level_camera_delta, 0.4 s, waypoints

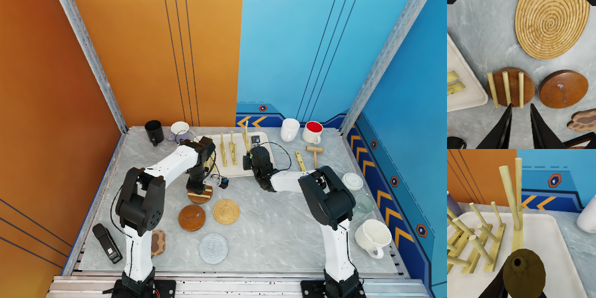R 121 794 651, -16 41 90, 99 3 16, 18. L -92 803 472, 1 100 0, -17 1 -99, 28. Camera 874, 0 76 65, 100 0 0

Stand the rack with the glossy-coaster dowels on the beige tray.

R485546505493503495482 L498503501499498501499
